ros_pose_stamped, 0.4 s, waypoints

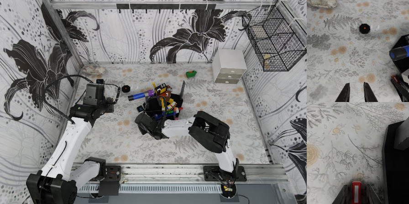R 273 100 16, 57 34 -75, 52 -86 0, 30. L 290 269 207, 63 -2 -78, 1 -100 3, 19. Camera -125 39 903, 52 1 -86, 0 -100 -1
right_pose: {position: {x: 0.2731, y: 0.1002, z: 0.0157}, orientation: {x: -0.900, y: -0.251, z: -0.343, w: 0.094}}
right_gripper: {position: 0.0304}
left_pose: {position: {x: 0.2898, y: 0.2690, z: 0.2075}, orientation: {x: 0.943, y: 0.012, z: 0.334, w: 0.014}}
left_gripper: {position: 0.0194}

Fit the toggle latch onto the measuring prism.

right_pose: {position: {x: 0.2717, y: 0.1005, z: 0.0151}, orientation: {x: -0.902, y: -0.252, z: -0.337, w: 0.096}}
right_gripper: {position: 0.0000}
left_pose: {position: {x: 0.2898, y: 0.2690, z: 0.2074}, orientation: {x: 0.943, y: 0.012, z: 0.334, w: 0.014}}
left_gripper: {position: 0.0196}
